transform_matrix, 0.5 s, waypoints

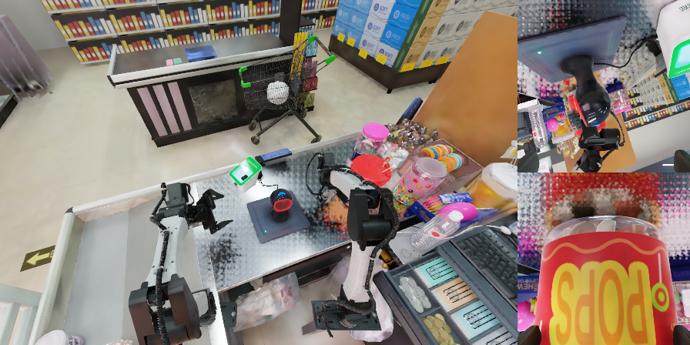R 449 -331 96, 25 -71 -66, 95 31 2, 94. L 300 178 174, 49 -66 -57, 87 39 30, 94. Camera -90 42 842, 64 2 -76, 1 -100 -2
right matrix: -0.185 0.951 0.249 0.449 0.629 0.310 -0.713 -0.331 -0.755 0.025 -0.656 0.096; gripper: 0.094
left matrix: -0.026 0.873 0.488 0.300 0.643 0.388 -0.661 0.178 -0.766 0.296 -0.571 0.174; gripper: 0.094

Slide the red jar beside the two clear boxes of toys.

right matrix: -0.012 0.964 0.264 0.518 0.674 0.203 -0.710 -0.387 -0.738 0.169 -0.653 0.090
left matrix: -0.026 0.873 0.488 0.300 0.642 0.388 -0.661 0.178 -0.766 0.296 -0.571 0.174
